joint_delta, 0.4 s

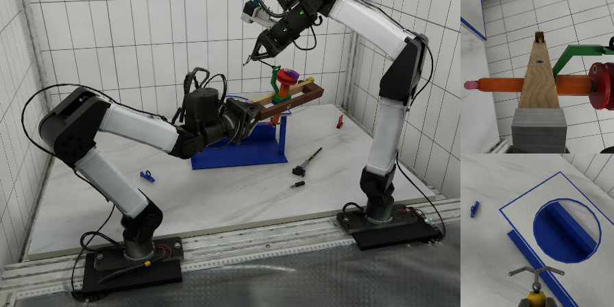R joints 42 88 113 -68 -1 -8, 287 -48 374, 54 50 -68, 73 -68 8, 11. L joints -64 60 27 34 -6 -75, 175 -21 263, 52 -85 0, -21 -12 97, 24. Camera -759 259 685, 85 -19 -49, -22 -98 0

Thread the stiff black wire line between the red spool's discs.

R500488481506498501489 L500500500500500500476
